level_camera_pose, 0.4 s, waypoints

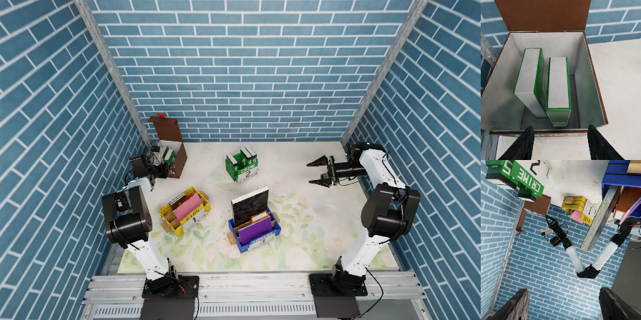R 279 640 474, -93 35 11, 1 34 -94, 64. L -360 768 619, 12 52 85, 99 -1 -13, 52. Camera 895, 1 76 65, 100 -1 0
R570660369407535511501534406064 L410692405512552585599499487052

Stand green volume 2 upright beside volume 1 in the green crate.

L410696412511550586599500487051
